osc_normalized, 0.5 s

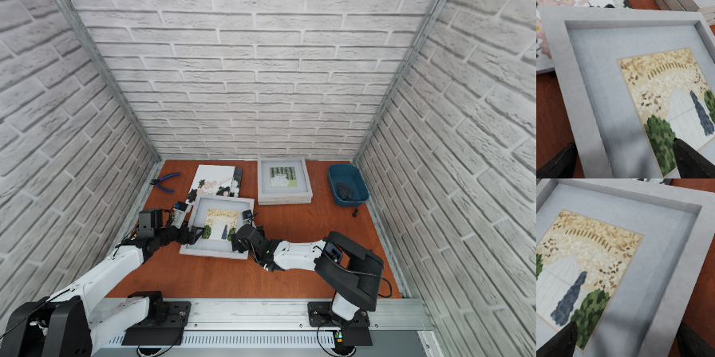R 268 39 66, 63 47 -62, 41 -88 -25, 87. L 284 234 85, 58 -43 -69, -41 -89 21, 83. Camera -45 -57 802, 63 -1 -78, 0 -100 1

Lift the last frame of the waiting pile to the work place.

[-0.155, -0.290, -0.080, -0.008, 0.021, 0.001, -0.83, -0.100, -0.324, 0.031, -0.076, -0.061, 0.011, -0.75]
